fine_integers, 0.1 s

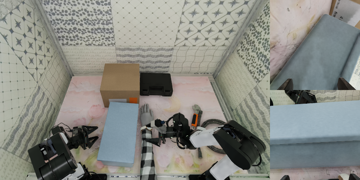R 217 -4 103, 8 96 -28, 100 -9 -2, 80. L 229 283 75, 57 -72 -39, 54 -4 84, 61. Camera -114 65 875, 63 0 -77, 0 -100 0
21740,-427,10345,-14927,-13448,-10982,8017,22877,28328,7523,16982,10177,1600,6097

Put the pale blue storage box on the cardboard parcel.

22039,263,10180,-15017,-13371,-11058,7996,23019,27828,7341,16951,10043,1487,5992
